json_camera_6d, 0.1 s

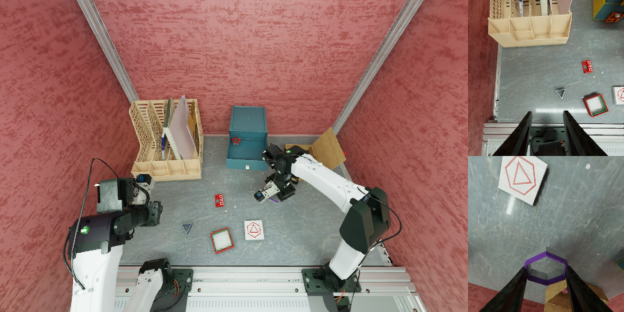R 179 161 736, 1 65 76, -50 -66 56, 54. L -268 177 579, -1 14 99, 100 0 1, 48. Camera 799, 1 -63 -78
{"right": {"position": [0.179, 0.161, 0.736], "rotation": [-0.869, 0.381, -0.316, -0.495, -0.662, 0.563], "gripper": 0.054}, "left": {"position": [-0.268, 0.177, 0.579], "rotation": [-0.002, -0.990, 0.144, 1.000, -0.001, 0.011], "gripper": 0.048}}

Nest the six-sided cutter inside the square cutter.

{"right": {"position": [0.155, 0.172, 0.721], "rotation": [-0.846, 0.413, -0.338, -0.533, -0.651, 0.540], "gripper": 0.013}, "left": {"position": [-0.268, 0.177, 0.579], "rotation": [-0.002, -0.990, 0.143, 1.000, -0.001, 0.009], "gripper": 0.048}}
